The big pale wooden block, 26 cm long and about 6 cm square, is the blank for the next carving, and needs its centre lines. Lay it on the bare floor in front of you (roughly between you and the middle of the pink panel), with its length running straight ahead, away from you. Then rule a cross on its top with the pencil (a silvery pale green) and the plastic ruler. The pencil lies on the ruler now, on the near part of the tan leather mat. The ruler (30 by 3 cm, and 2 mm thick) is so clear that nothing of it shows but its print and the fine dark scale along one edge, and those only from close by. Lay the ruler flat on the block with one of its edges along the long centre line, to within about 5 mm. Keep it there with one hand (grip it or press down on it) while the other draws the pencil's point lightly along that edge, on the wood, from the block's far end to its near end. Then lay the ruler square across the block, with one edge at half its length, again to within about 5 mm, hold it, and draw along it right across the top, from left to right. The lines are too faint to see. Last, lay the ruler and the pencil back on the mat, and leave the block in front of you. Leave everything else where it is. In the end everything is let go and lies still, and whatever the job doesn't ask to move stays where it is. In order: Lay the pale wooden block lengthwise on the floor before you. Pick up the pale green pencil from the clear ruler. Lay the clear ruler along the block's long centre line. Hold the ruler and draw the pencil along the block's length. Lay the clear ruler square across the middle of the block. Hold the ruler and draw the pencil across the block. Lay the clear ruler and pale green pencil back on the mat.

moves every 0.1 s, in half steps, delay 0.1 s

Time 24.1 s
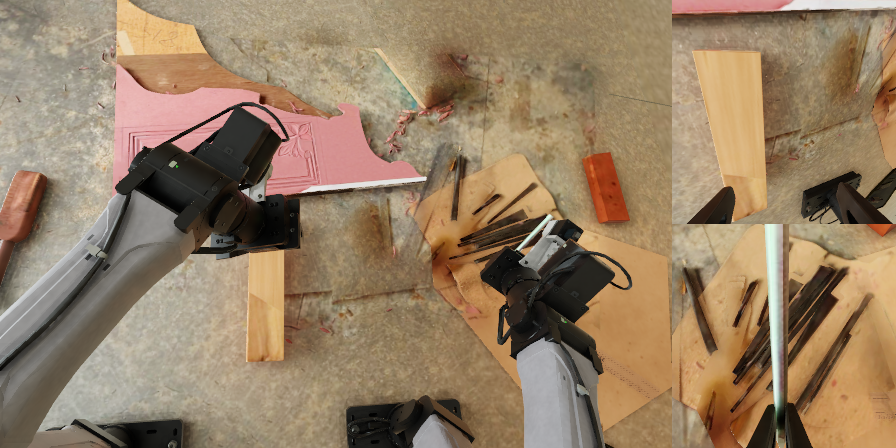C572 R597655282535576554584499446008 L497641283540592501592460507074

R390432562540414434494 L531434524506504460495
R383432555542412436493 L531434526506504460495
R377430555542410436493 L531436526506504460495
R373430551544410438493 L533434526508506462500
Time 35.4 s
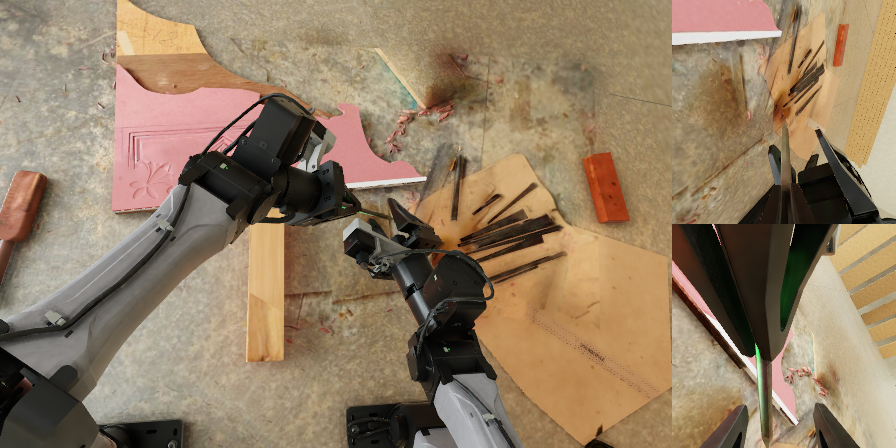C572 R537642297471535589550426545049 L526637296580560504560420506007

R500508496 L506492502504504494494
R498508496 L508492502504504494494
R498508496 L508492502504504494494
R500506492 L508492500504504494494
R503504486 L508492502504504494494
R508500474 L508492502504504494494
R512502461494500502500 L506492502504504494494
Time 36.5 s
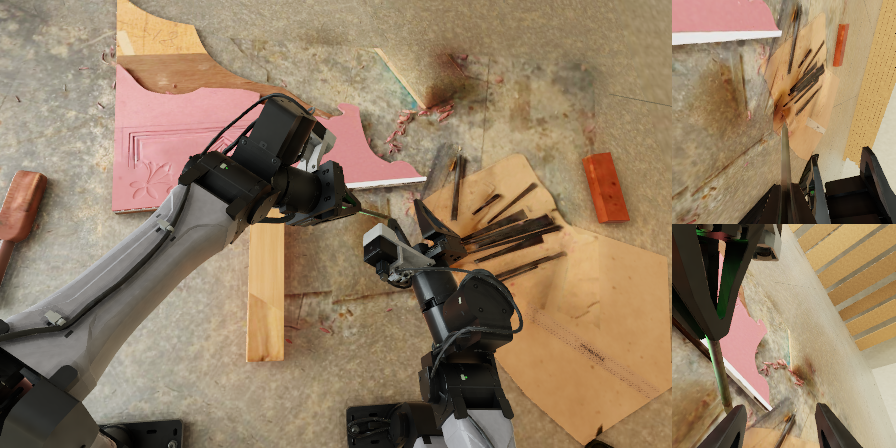C572 R545631294480526595555423532050 L526637296580560504560420506007

R580582461455546549500 L474488506
R592582467457554558500 L455486509506504498494
R596572474458560562500 L429482514506504500494
R601560478462564564500 L413482511504504502494
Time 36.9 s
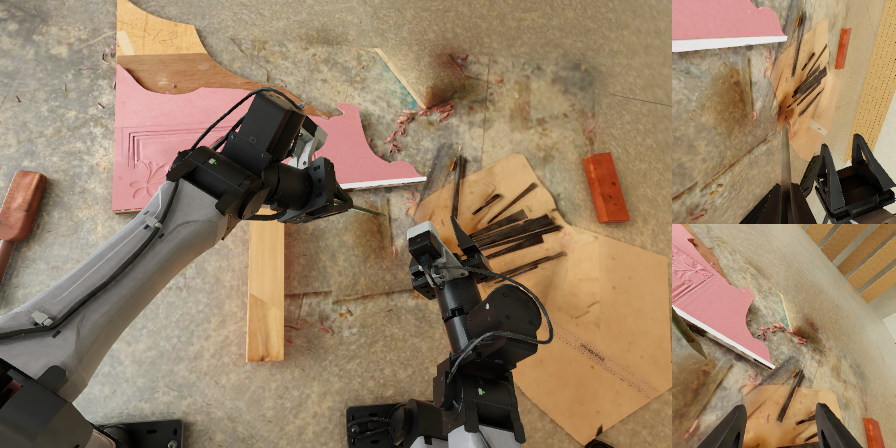C572 R559636290498535594576440524050 L521636297579561506561421507007

R603548482466566562500 L405486506504508504494
R605552480466568564500 L402486504504510504494
R603554478466570564500 L404486504504510504494
R604552476466570562500 L405480506506512504494
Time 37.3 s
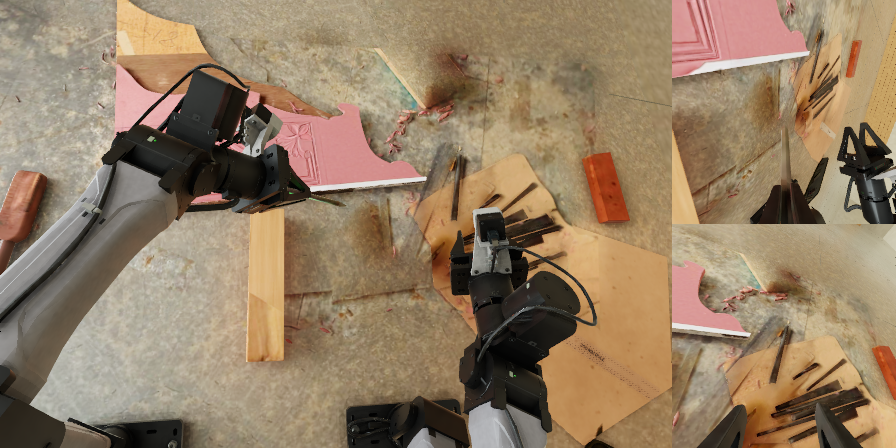C572 R578639289518548586594465500050 L504636300575566508566425509007

R598550468470572562500 L407474509508512502494
R595554457470574562500 L407476509508512502494
R583560443472574562500 L407482507506512502494
R576564432474576563500 L405490506504512502494
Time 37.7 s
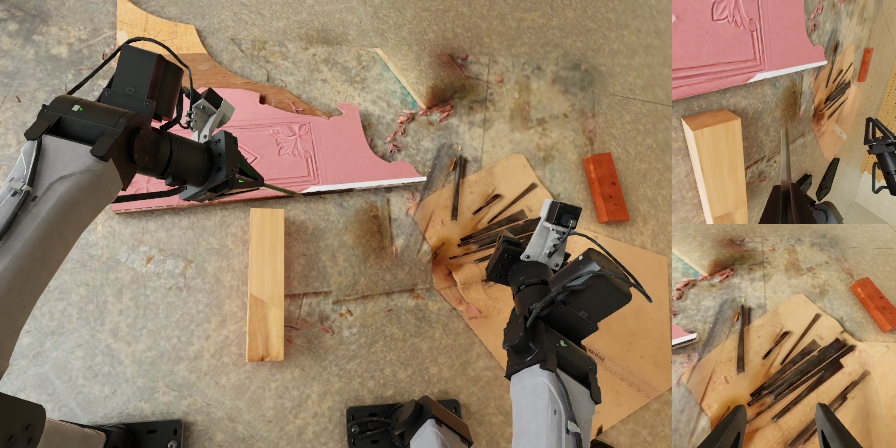C572 R597641288533562572594489466050 L487634303571570510570429508007

R567566420476578561500 L409496507502512502494
R561566411476578561500 L409506509500512502494
R558566407478580561500 L423518508496512502494
R554564405478580561500 L436522506494510502494
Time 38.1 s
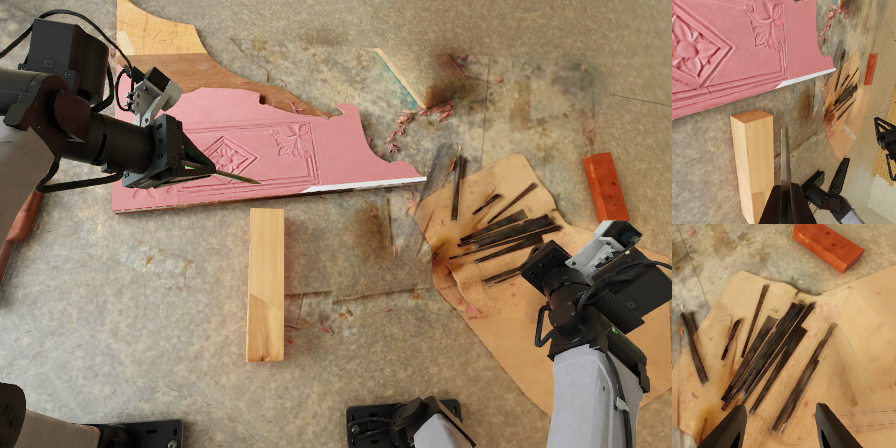C572 R612644279541574554574507433050 L470630306568572513573431505007

R550564405480580561500 L458522504494510502494
R546564405480580561500 L472518504496510500494
R542564404480580561500 L486518503496508498494
R538564404480580563500 L494520506494506498494
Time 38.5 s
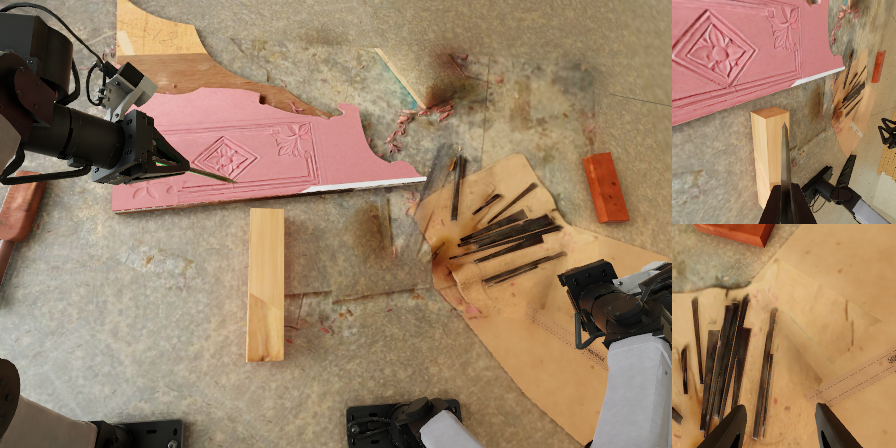C572 R626648268541585534538518409050 L463630306566574511574433504007

R532562404480580565500 L498520506494506498494
R528562401480580565500 L500520508494504498494
R522562403480580567505 L500520508496504496494
R516562403480580567505 L499520510496504496494
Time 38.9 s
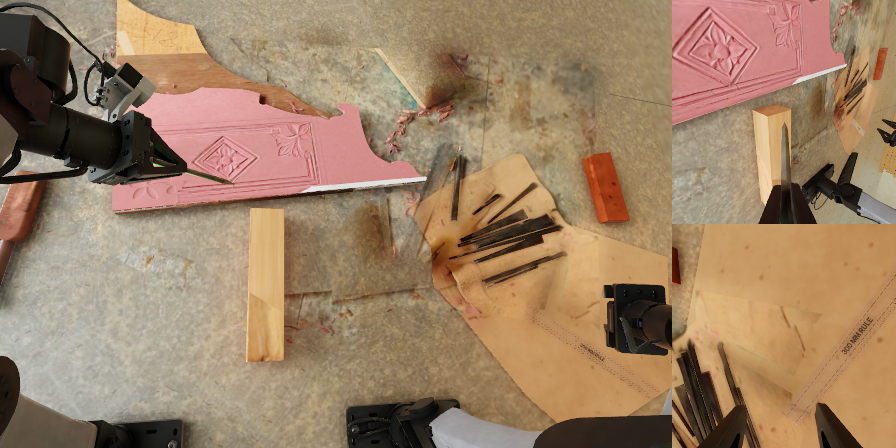C572 R641652258532593518495520402051 L462630305566574510575433503007

R503564412482572565500 L499520510494504496494
R489568419482564563500 L499520510494504496494
R468572434485548557500 L499520510494502496494
R457576447485536551500 L499518510496502496494
